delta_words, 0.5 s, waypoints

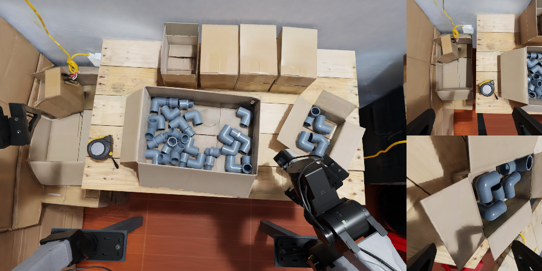R 286 678 48, 32 82 48, 57 -57 60, 91. L -349 451 136, 1 86 50, 100 0 -3, 92. Camera 753, 0 98 21, 100 0 0

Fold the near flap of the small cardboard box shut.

R right 5 up 17 away 34 ccw 2 tipleft 2 open 1 L right 0
